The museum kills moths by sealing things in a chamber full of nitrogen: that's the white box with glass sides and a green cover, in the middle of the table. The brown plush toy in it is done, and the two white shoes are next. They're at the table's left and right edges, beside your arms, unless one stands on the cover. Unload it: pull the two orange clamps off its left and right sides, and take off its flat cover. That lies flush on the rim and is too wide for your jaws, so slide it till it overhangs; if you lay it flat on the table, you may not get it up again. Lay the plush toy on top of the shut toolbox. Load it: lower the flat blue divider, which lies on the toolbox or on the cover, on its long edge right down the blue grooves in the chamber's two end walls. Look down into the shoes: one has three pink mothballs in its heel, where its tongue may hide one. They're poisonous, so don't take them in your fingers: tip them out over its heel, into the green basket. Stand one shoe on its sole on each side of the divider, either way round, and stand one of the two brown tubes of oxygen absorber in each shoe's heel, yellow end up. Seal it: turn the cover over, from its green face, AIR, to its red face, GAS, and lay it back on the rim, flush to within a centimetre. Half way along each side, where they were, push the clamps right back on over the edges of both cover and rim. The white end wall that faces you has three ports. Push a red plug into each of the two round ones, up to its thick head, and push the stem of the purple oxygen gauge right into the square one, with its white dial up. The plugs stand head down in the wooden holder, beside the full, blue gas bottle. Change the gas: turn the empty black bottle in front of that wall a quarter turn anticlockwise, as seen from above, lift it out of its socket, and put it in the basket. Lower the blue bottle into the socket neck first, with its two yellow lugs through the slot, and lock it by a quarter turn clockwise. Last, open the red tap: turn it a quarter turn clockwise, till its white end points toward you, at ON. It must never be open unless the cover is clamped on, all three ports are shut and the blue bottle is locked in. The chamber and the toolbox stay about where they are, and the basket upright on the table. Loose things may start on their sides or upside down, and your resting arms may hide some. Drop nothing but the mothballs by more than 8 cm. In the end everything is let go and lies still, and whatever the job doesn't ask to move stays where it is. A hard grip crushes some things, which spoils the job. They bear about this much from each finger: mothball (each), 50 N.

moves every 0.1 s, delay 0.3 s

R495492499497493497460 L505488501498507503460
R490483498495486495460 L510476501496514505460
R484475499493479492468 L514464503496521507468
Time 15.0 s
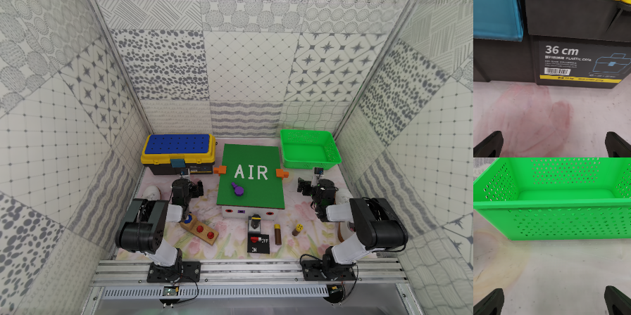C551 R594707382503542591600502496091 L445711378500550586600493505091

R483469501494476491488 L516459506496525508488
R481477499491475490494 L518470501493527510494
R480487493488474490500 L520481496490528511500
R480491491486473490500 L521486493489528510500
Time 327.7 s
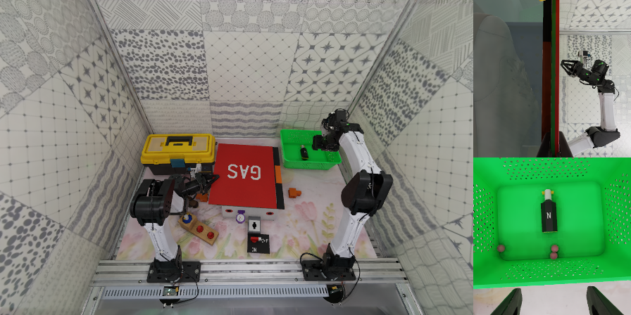C551 R604677409504588547600500491059 L482689372589499545500400498011

L499503503494498498500
L499503503494497498500
L499502503494498498500
L499502503495498499500
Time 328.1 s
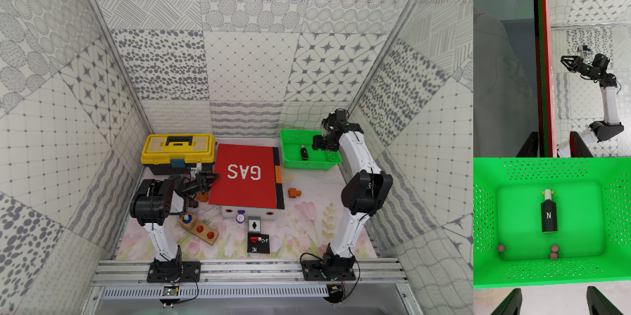C551 R604677409504588547600500491059 L482688371590499543501400494030

L499501503497498499500
L499500502
L492499498
L487499493
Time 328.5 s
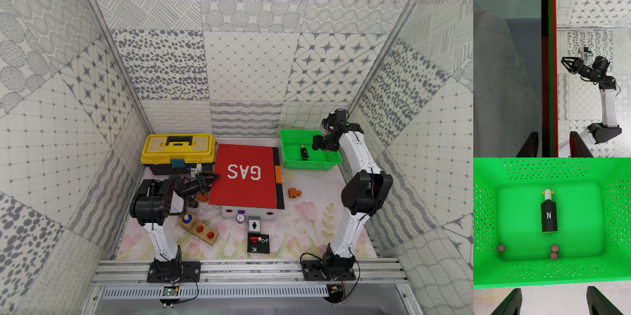C551 R604677409504588547600500491059 L482689371590500544500400499030

L486498492
L487496491502502501500
L491492490504504501500
L492492489504504501500
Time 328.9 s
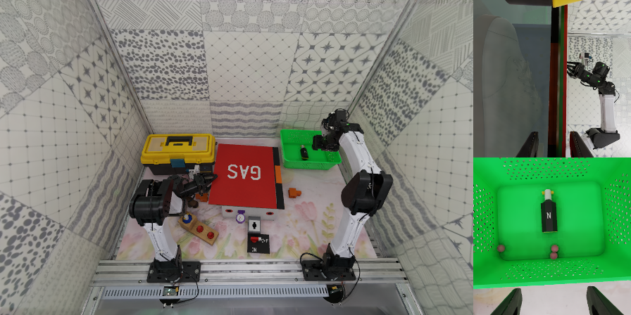C551 R604677409504588547600500491059 L479691372588501547499400502030

L494494489504504501500
L495496489504504501500
L494495490504504501500
L494494490504504501500
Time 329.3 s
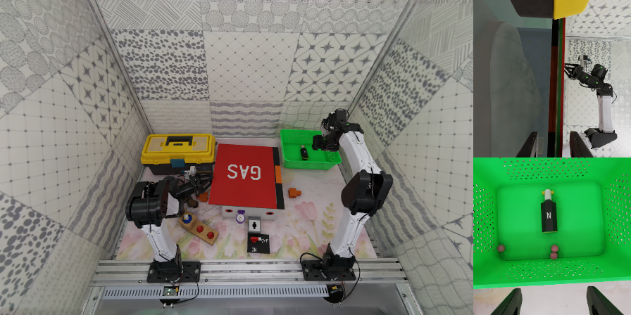C551 R604677409504588547600500491059 L474690370588501548499400503030

L496493491505503501500
L499493492505503501500
L501493493505504501500
L501493495505503501500
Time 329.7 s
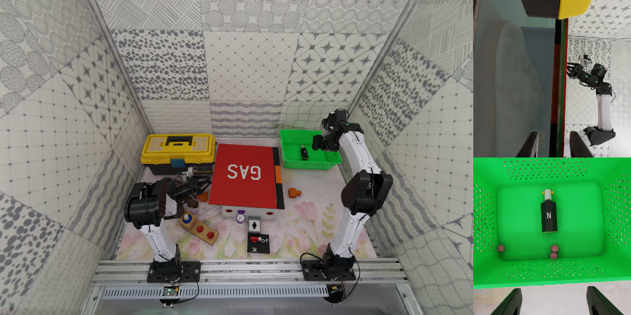C551 R604677409504588547600500491059 L472691369588501548499400504030

L501493495505503501500
L501493496505502501500
L501495497504502501500
L500498499
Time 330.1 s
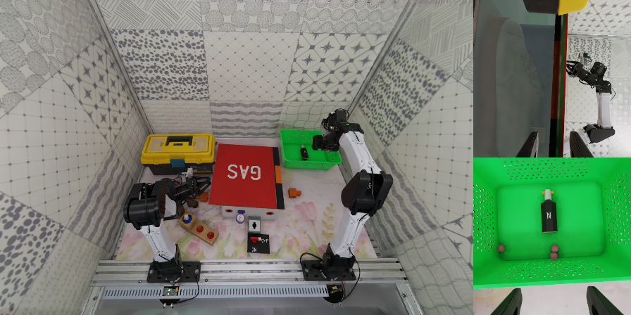C551 R604677409504588547600500491059 L472690368589500546499400503030

hold
hold
hold
hold
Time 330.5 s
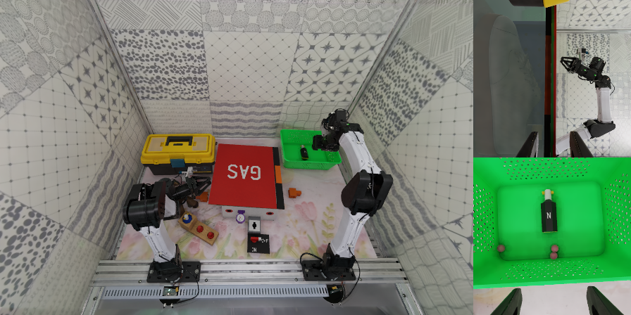C551 R604677409504588547600500491059 L472689367589499545500400500030

R495496487501497500500 L499498503500500506540
R490491473502495500500 L498494506500500511540
R486488461502492500500 L497491508499500515536
R488488473503493500500 L497498507497500512516
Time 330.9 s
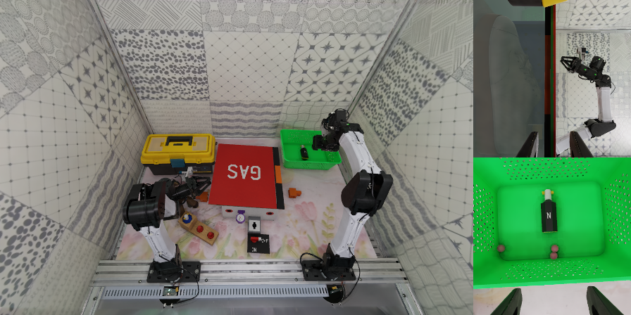C551 R604676409504588547600500491059 L472689367590500545501400499048

R487491476503491500500 L497512505492499512508
R486498475502490500500 L496520504489499513500
R482502465500489501500 L496513506491499516500
R485500475500491501500 L496506504495499513500
